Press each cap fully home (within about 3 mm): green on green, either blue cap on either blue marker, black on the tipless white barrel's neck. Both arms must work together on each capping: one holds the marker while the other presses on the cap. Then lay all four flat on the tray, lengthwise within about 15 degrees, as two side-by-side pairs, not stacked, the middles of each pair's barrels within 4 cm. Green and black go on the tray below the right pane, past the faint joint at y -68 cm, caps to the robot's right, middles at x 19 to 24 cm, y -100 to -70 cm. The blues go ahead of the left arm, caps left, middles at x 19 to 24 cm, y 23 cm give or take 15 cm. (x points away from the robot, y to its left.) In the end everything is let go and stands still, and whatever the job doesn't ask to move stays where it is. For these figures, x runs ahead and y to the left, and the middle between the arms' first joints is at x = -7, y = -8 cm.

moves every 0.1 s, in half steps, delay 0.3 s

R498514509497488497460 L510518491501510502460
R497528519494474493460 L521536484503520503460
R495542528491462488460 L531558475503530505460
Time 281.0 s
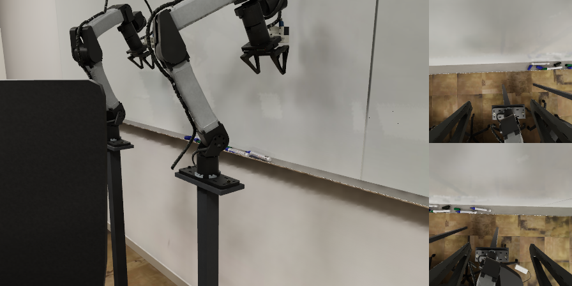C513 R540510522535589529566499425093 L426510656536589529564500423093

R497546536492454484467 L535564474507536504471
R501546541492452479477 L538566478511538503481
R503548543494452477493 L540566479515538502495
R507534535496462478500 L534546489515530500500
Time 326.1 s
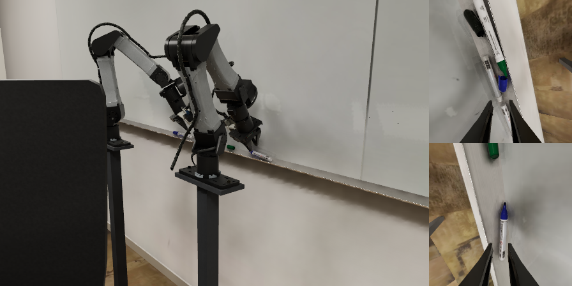C513 R532575557535582546572445542026 L476573623546587516419549468028

R499494502
R499496502 L498504499
L498504499
L498504499
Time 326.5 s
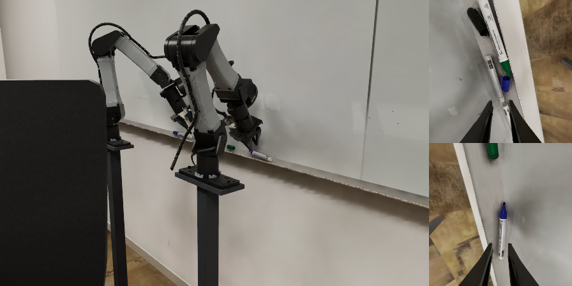C513 R532574557535582546572445543026 L477572624547586517420550468028

L496504499
L496502499
L496502499
hold
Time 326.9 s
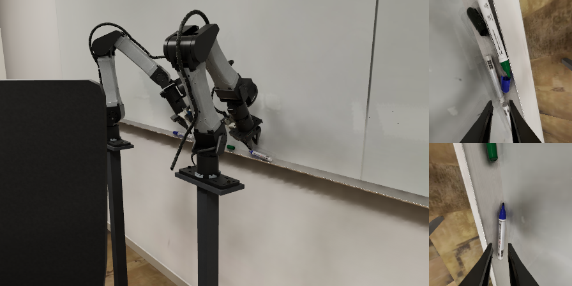C513 R532574557535581547572445543026 L477573624547586517420550468028

L496502501
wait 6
L502508499499500504500
L502516499500500508500
L506526500501500510500
L513528501499500513500
L518518499500500508500
L525508500499500504500
L523504500
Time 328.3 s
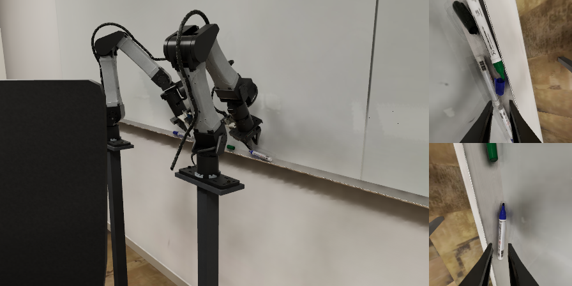C513 R532574557534581547572445543026 L476577624543589517417546468028

L521506501501500502500
L521506501501500502500
L521508501499500504500
L516512500
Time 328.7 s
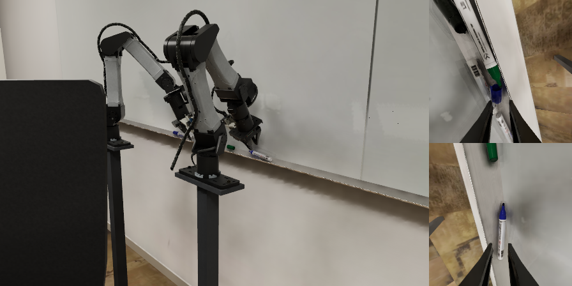C513 R532574557534581547572445543026 L477580624539590517415543468028

L510514499500500506500
L508512498
L504516499498500507500
L501520498498500509489
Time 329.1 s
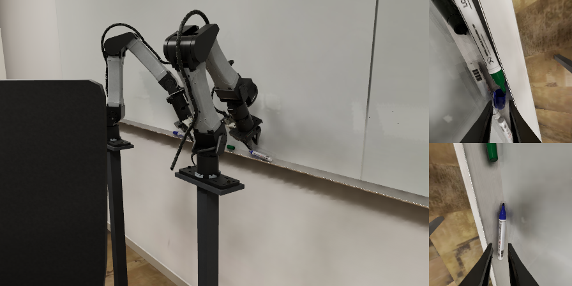C513 R532574557534581547572445543026 L479581624538591518415542468028

L499524498498500509489
L495526497499502511494
L488530495497502513500
L486530495497502513483
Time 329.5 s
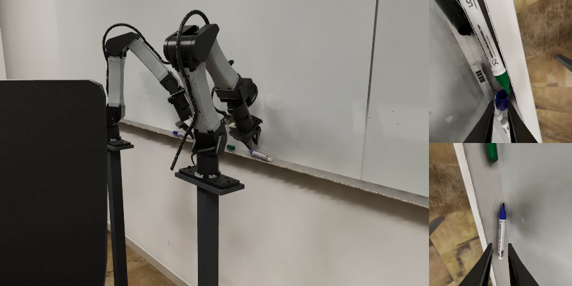C513 R532574557534581547572445543026 L481581624538590519415542468020

L486528495497502513483
L484528494495502514484
L484528496495502514484
L484528496497502513484
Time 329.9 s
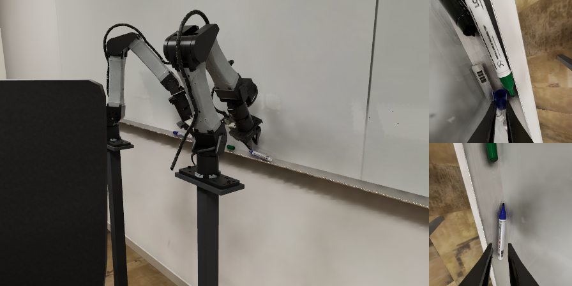C513 R532574557534581547572445543026 L482581624539590519416543468017

L484526494497502513490
L481522492497502511490
L472514495496502509490
L462508496496502507490
L459492494497502503490
L465476495497502497490
L476460494496502491490
L490444494497502482490
L497458495496502486490
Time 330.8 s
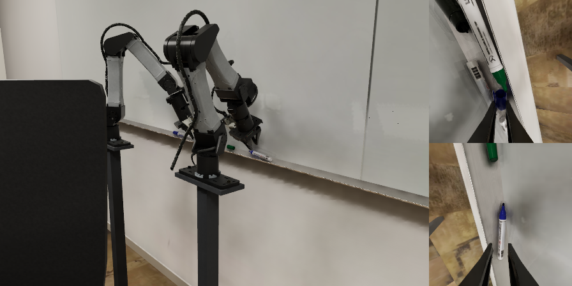C513 R532574557534581547572445543026 L479581624539590519416544468017

L498478494496502493490
L497498495
L495504495
L497502495
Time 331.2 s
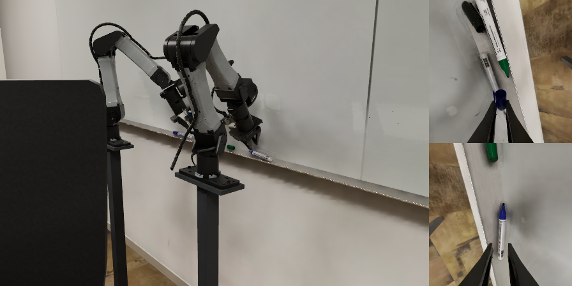C513 R532574557534581547572445543026 L477573624546587519420550468017

L498500494
L498500494
hold
hold
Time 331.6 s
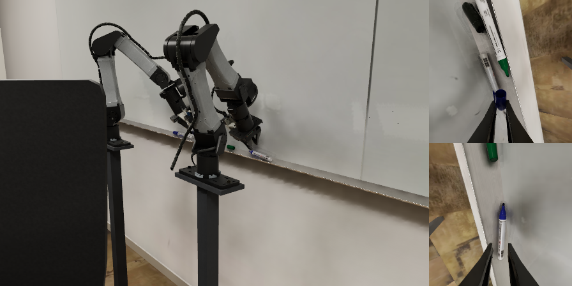C513 R532574557534581547572445543026 L477573624546587519420550468017

hold
hold
hold
hold
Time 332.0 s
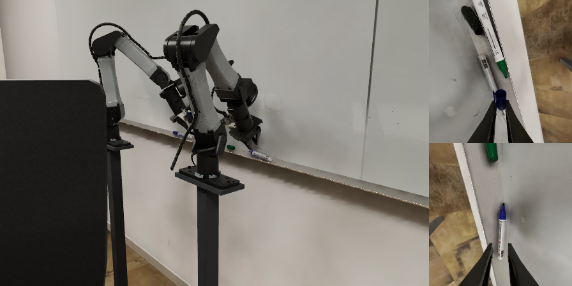C513 R532574557534581547572445543026 L476573624546587517419549468017

R491492506510498497500
R483484515518498497500
R484480517524500496500
R483482515524502498500
R496496507512510499500
R504506501502514501500
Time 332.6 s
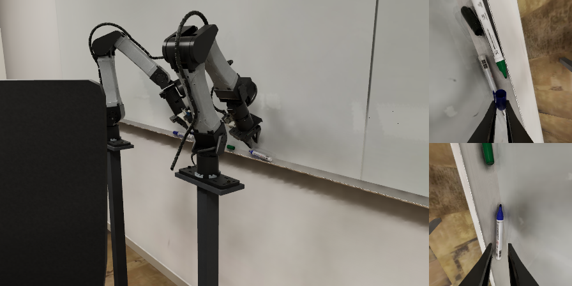C513 R532572559536578551571442540026 L476573623546587517419549468017

R510510497497514503500
R513512493494514502500
R515506494494512500500
R517502495494512500500
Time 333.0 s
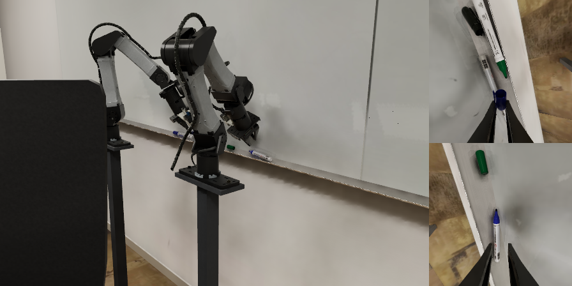C513 R531571560538575554571439535026 L476573623546587517419549468017

R517504493492512500500
R513504493494510500500
R506504492494508502500
R504502493496506501500
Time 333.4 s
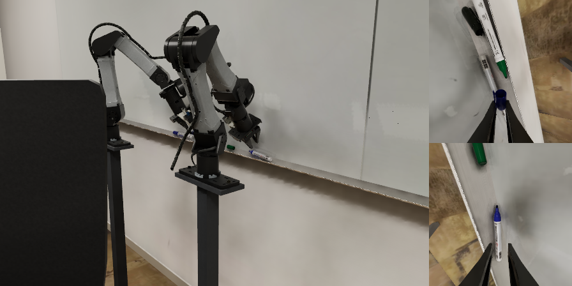C513 R533573559540577549573441535026 L476573623546587517419549468017

R502502493498506501500
R501500496
R501502496
R499502496
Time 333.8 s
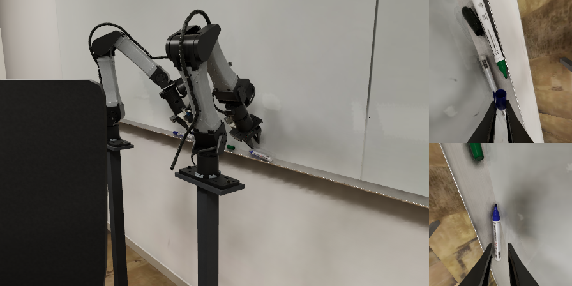C513 R534573559541578547573441534026 L476573623546587517419549468017

hold
hold
hold
hold
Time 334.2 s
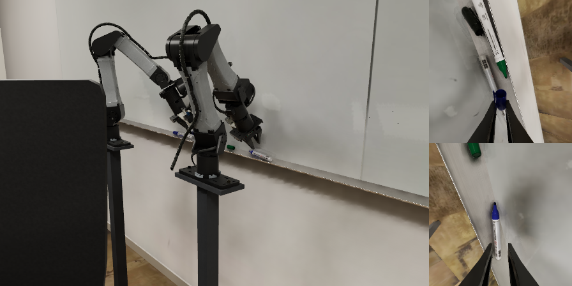C513 R534573559542578546574441533026 L476573623546587517419549468017

hold
R501506504497498503500
R504514507493498504500
R507520511489498507500
R506522513487498506500
R506518513489498505500
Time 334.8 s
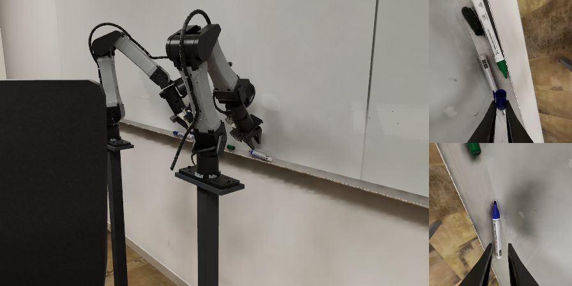C513 R534574558542579545575442533026 L476573623546587517419549468017

R503518512491498504500
R504518507493498504500
R504518507493498504500
R504516507493498504500
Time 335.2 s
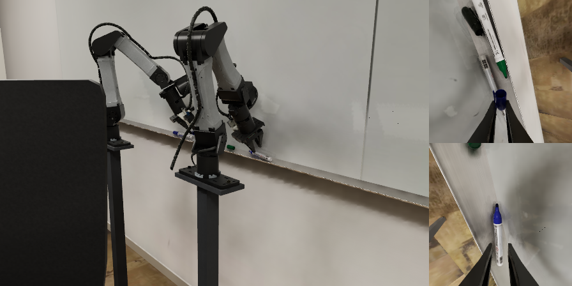C513 R536577560539583540577447536026 L476573623546587517419549468017

R505512511495498503500
R502512508495498503500
R499516504495498503500
R499518502493498504500
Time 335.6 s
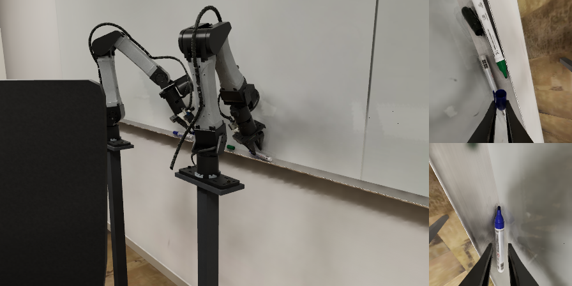C513 R536579561537585537578450538026 L476573623546587517419549468017

R498516501493498504500
R500514500494498502490
R497518497493498504490
R497518497493498504495
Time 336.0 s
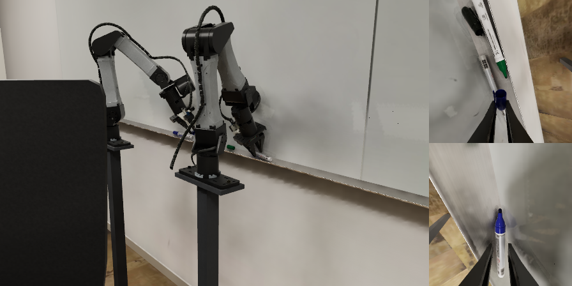C513 R536581562536587534578452539026 L476573623546587517419549468017

R497516497495498503500
R496516493495498503484
R494516491495498503484
R494516493495498503488
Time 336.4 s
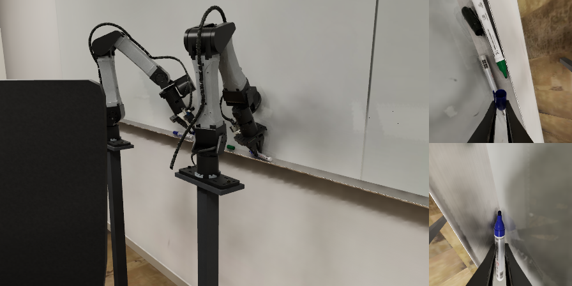C513 R537582563535587533579453540016 L476573623546587517419549468017

R492516494495498503488
R494516491495498503488
R494512491
R493510489496498501490
R487504481500498500490
R482498472504500499490
R484482471509500496490
R489468480514500492490
R494452491520500489490
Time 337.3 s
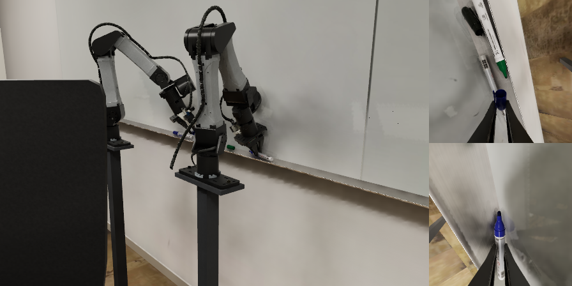C513 R537582563536587533578453540014 L476573623546587517419549468017

R494448491522500488490
R496468491514500492490
R494488491508500498490
R494508491
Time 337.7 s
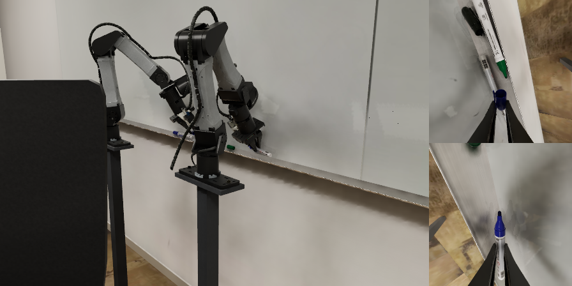C513 R536576560540582541576445536013 L476573623546587517419549468017

R494512491
R494510493
R496508493
R497506495
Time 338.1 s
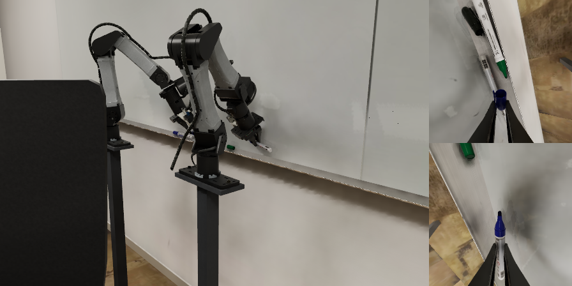C513 R536572560542579545574441533013 L476573623546587517419549468017

hold
R499496502
R499496504
R499496504
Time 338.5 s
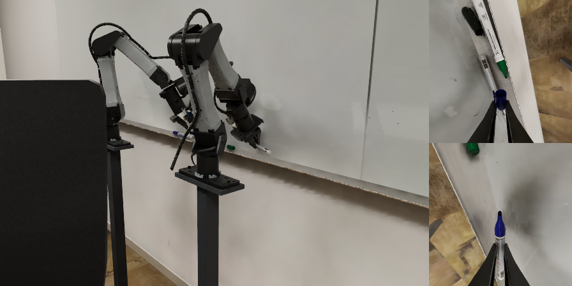C513 R535573559542580544575443533013 L476573623546587517419549468017

hold
hold
R490492511493496489490 L503492489493488504490
R478486518488494478490 L504484476488476509490
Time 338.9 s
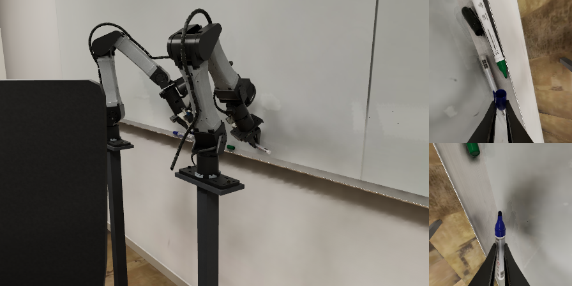C513 R535573559541579545575442533013 L476573623546587517419549468017

R467478525483494465490 L508478467483464515490
R471470522481498458490 L500486461479456522490
R472464520483504451490 L484500463479448530490
R473462513486508446490 L474504463481444536490
R463466508489506443490 L465510462484448541490
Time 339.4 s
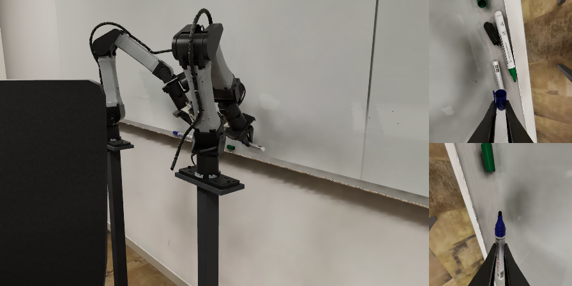C513 R528572563544578545566438542013 L481567620546587516423548459017

R457468503493506442490 L461512461489452544490
R452472505500504446490 L448526460493462552490
R448472507508502452490 L439534458494472557490
R470472504511506464490 L438536471497480550490
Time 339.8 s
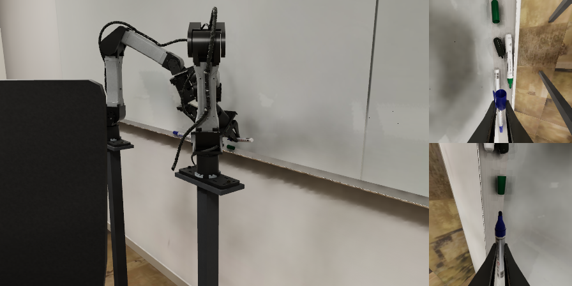C513 R519569567556570544550429550013 L483563613535592515429537440017

R467474507517504469490 L435538472497488552490
R455476510522502474490 L431536466494496555490
R457480509519500476490 L440532468494498547490
R447480512522498482490 L437528465490504548490
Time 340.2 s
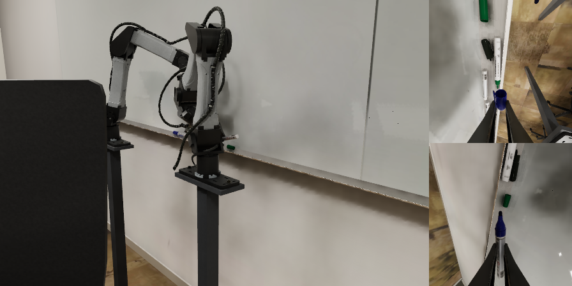C513 R507569568566557548531420552013 L481564606514598516432521429017

R452476513527498485490 L434520468488506549490
R459478511525500485490 L442514470488508542490
R462476512524500489490 L443508474487510537490
R469472514525502493490 L442502476488512532490
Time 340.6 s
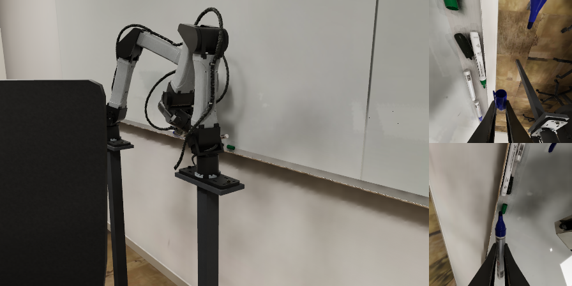C513 R498569570567550555524416548013 L476566602499599514430509429017

R469472516525502493490 L449496478487512528490
R474474513521500492490 L455496479488512524490
R482478511516502492490 L458498482490510523490
R486476510516502492490 L460498484491510521490
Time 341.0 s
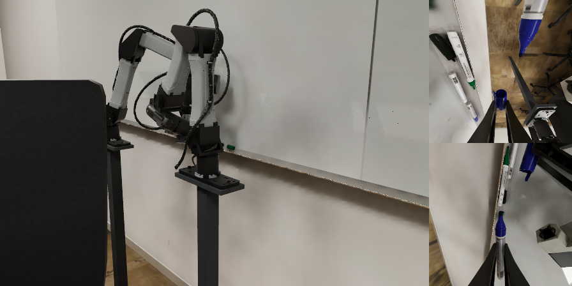C513 R489568572565543562522411539013 L472565598488599508427496432017

R487476512516502492490 L463496485492508519490
R487478512514502492490 L463494485492508517490
R487476512514502492490 L463492487492508517490
R485476512515502494490 L463490487491508515490
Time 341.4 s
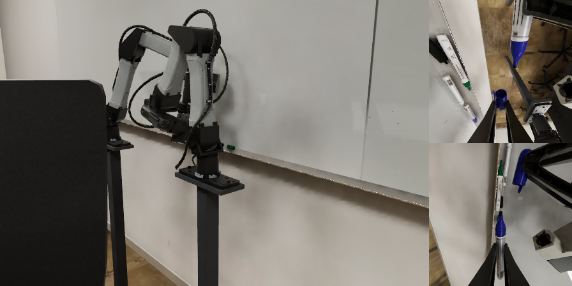C513 R486567573564540565523409533013 L471564597485599504424491435017

R490478509513502493490 L466490488493508512490
R496482507510504491490 L468492490493506512490
R500484506508504490490 L471492491495504512490
R502484506508502490490 L471494493497502513490
